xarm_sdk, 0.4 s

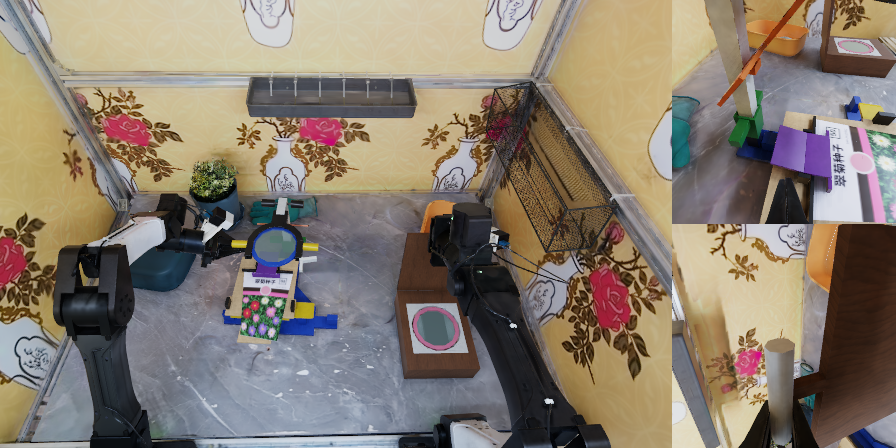R 382 -297 284, 88 -1 -48, -48 0 -88, 14. L 438 151 134, 9 -92 -37, -99 -11 3, 0. Camera -133 -62 902, 64 -2 -76, -2 -100 1
right.set_servo_cartesian([381.7, -296.7, 283.7, -118.5, -0.2, -90.3])
right.set_gripper_position(125)
left.set_servo_cartesian([437.8, 151.0, 134.2, 175.8, -68.0, -79.7])
left.set_gripper_position(0)

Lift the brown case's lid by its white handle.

right.set_servo_cartesian([401.0, -293.3, 281.2, -115.7, 0.3, -89.5])
right.set_gripper_position(68)
left.set_servo_cartesian([438.0, 151.0, 134.3, 176.0, -68.0, -80.0])
